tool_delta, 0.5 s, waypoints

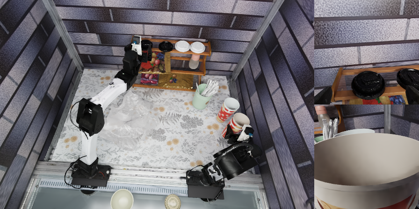R 455 859 388, 7 10 99, 99 10 -8, 78. L -72 621 759, 17 -6 98, 98 1 -17, 94. Camera 1002, 2 85 53, 100 -2 0

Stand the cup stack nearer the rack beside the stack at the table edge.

R492497499502504491498 L500500500500500500501
